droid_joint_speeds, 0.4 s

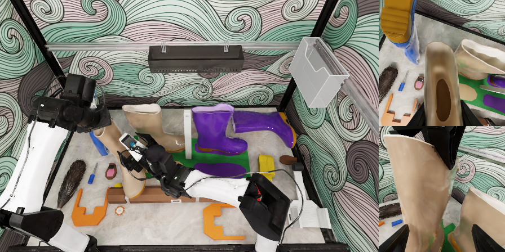R joints 60 102 71 26 13 -12, 302 159 280, 67 73 -9, 73 -64 24, 82. L joints -15 91 115 -80 -9 -29, 356 246 343, 59 2 -81, 26 -95 16, 40. Camera -127 -56 888, 64 1 -77, 0 -100 -1

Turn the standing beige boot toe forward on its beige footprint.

[0.22, 0.35, 0.16, 0.33, 0.35, -0.05, 0.11, 0.04, -0.02, -0.10, 0.05, -0.15, -0.24, 1.00]
